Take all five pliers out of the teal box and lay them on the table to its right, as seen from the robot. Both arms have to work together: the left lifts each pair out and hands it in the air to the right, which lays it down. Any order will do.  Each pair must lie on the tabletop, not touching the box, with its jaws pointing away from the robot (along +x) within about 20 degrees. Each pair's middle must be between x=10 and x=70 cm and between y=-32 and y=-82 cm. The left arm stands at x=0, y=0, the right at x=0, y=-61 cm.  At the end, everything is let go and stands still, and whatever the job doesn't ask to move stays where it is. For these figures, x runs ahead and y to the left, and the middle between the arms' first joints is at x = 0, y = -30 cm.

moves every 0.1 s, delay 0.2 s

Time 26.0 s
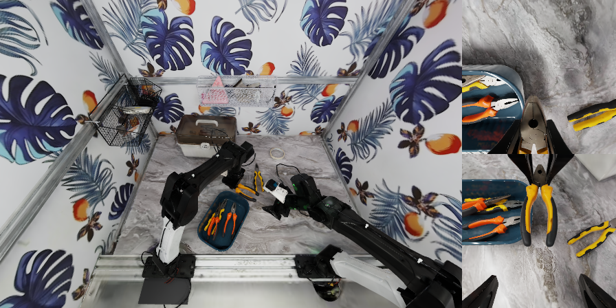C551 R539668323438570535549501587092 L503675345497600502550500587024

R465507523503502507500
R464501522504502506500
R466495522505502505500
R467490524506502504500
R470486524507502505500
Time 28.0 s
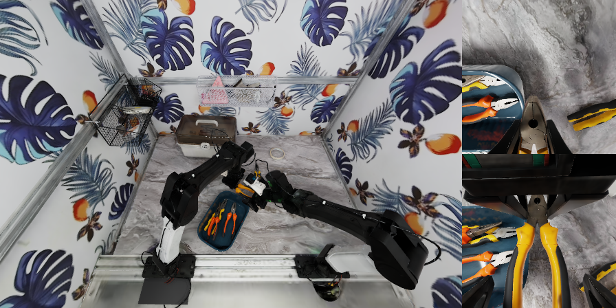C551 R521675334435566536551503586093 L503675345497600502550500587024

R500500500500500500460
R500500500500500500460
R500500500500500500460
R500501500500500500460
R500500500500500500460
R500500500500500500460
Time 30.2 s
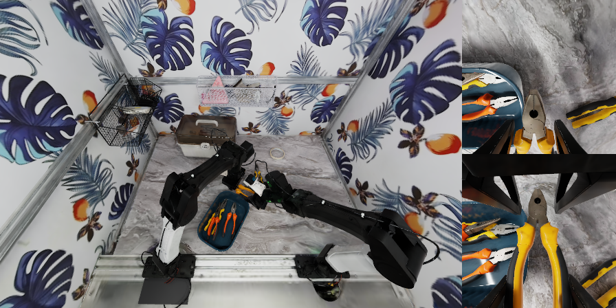C551 R521676334436568536551503586058 L503674345498600502550499587041

R508497497 L497482497498500503500
R517499494499499500490 L495494495496499504500
R534501497499505499490 L494506492496503505500
R548504502499512498490 L495511492496506505500
R550509513498525497490 L496515488498515505500
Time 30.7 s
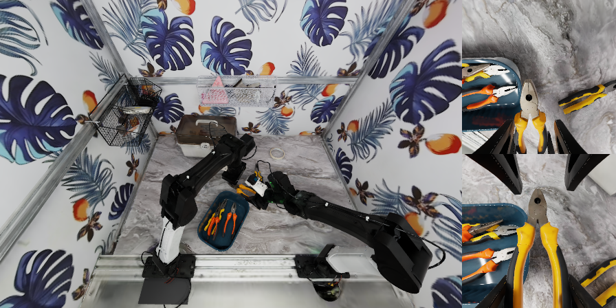C551 R524674334434565538552503585058 L504664346500600505550496587041

R545513522497536496490 L497516484500523504500
R541518532496543496490 L500514481502530503500
R543521539497546497490 L503510484505534501500
R547526545499548497490 L504510487506536500500
R552532548499549497490 L503512488506537500500
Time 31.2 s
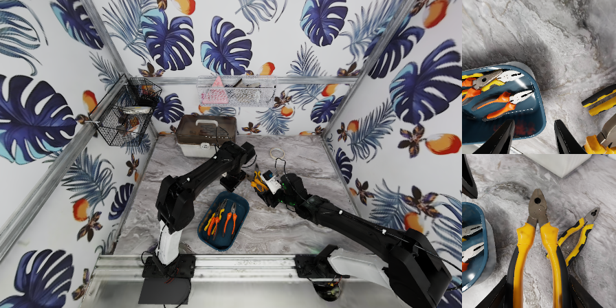C551 R539675340450566556577503564058 L502670338496600501567502574041

R553534548499547496490 L503514489505537501500
R553532547501545496490 L504514489506537501500
R540528539502535497490 L505513489506537501500
R527522533505526498490 L505513488506537500500
R516516524506516498490 L505512489506537500500
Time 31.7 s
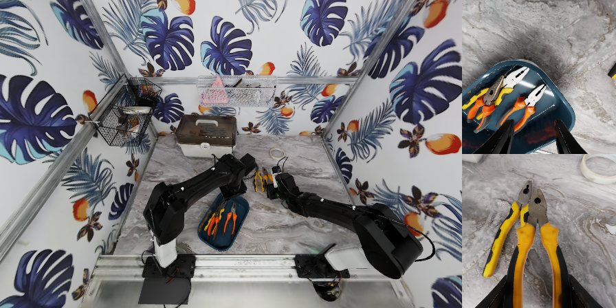C551 R555692354488572568599502515058 L502675329498600506594500533041

R511515518505510497490 L505512489506536500500
R511512512504508497490 L505511492506532500500
R512511508502507496490 L505510494505528500500
R513509505501507495490 L505507498505521500500
R514509503500506494490 L505505500504516500500
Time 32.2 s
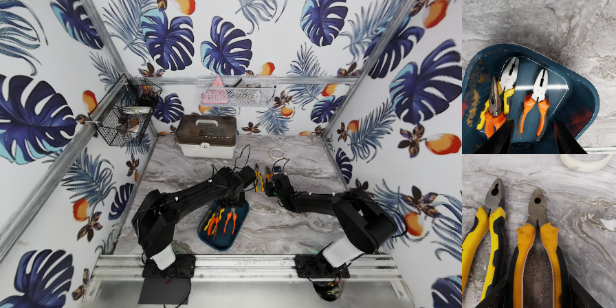C551 R556697358492570571600504507057 L502679322502600510600499492041

R515509502500506494490 L504503503503510500500
R515509502499506494490 L503502503503505500500
R515509501499506494490 L502502503502503500500
R515510501499506494490 L501502503
R513509500499505494490 L501502503
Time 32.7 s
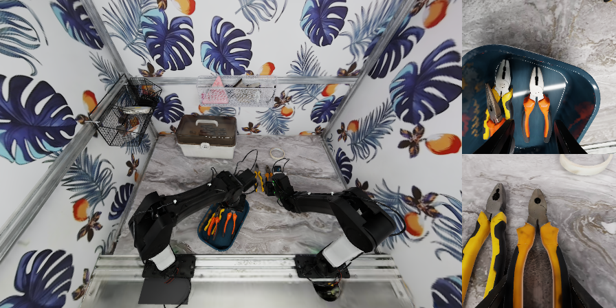C551 R556697359493569572600504506057 L503680321504599511598499479041

R509505501500504496490 L501502503
R507503500499503497490 L501502502
R505503499 L501502501
R503503499 L500502501
R502502498
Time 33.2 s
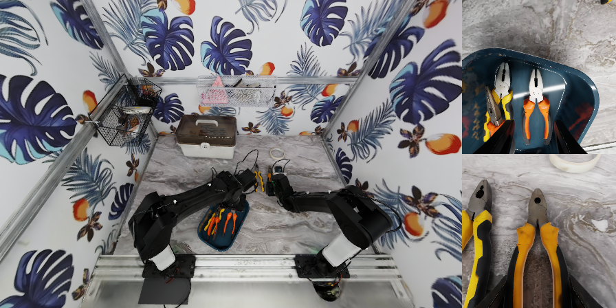C551 R558699360499569572600500502058 L504680322504599512598499478041

R501502498
R501502498
R501502498
R501502498
R501502498
R500502498
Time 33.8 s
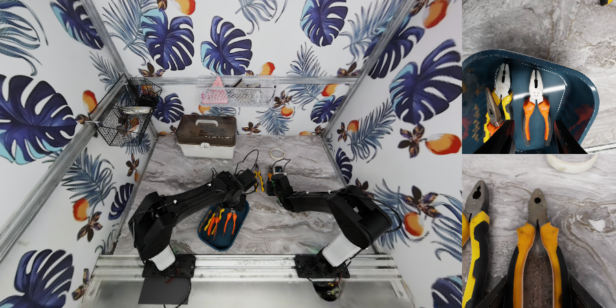C551 R559698360500569572600499501058 L504680322504599513597499478041

R501502498
R501503498
R500502498
R500502498
R500502498
R500502498
R501502498
R501502498
R500502498
R500502498499499500515 L502507501
R501502498499499500515 L503512502501500499500
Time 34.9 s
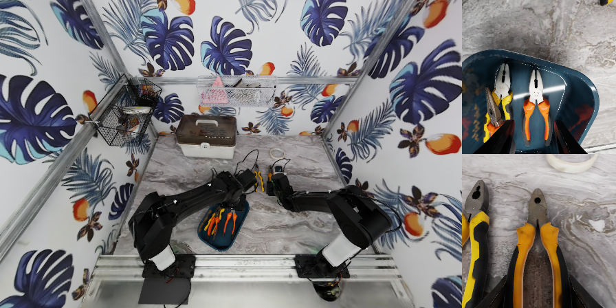C551 R559698360500569572600499501057 L504680322504599513597499478041

R500502498499499500513 L503523503
R498502498 L503529504
R497494497 L504531505
R497487497 L505529507502500498500
R497475496 L506523507502500498500
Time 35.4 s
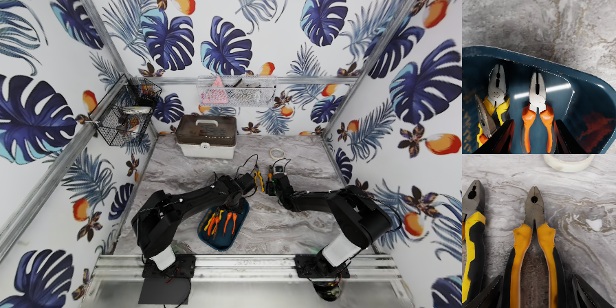C551 R560699360501570572600499500071 L503690321502599511597500478041

R496463498 L506518507502500498500
R494462501503499502500 L505512506
R494468502503499502500 L503508504
R496483500 L502504504
R496491500 L502501503
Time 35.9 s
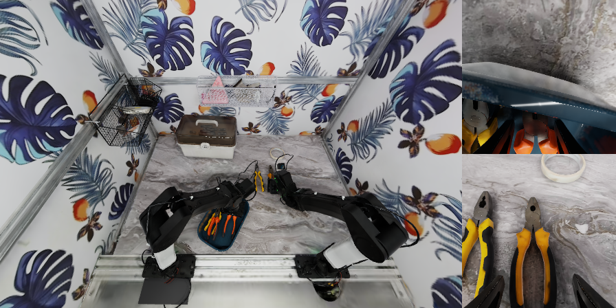C551 R560690359501571571600498500071 L503697322503599512597500477041

R495491502 L501500503
R494489505504499502500 L501500502
R494487506504499502500
R493487506505499502500
R493488506504499502500
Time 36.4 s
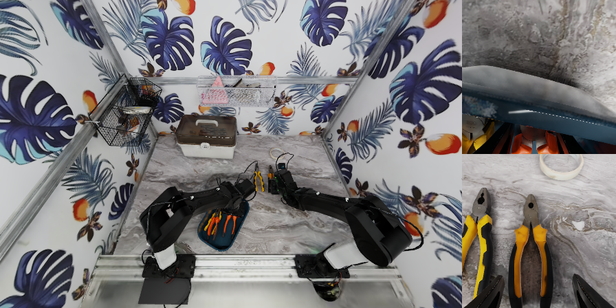C551 R561690357502573569600497500071 L504698322504599513597499477041

R494490505504499502500
R496493504503499502500
R498496502
R498498502
hold
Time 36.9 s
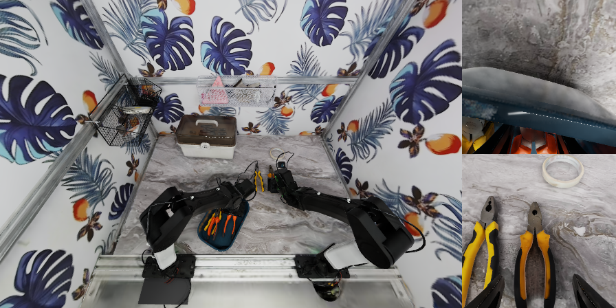C551 R560687358501570571600499501071 L504698322504599513597499477041

hold
hold
R500502499
R500502498
R500502498
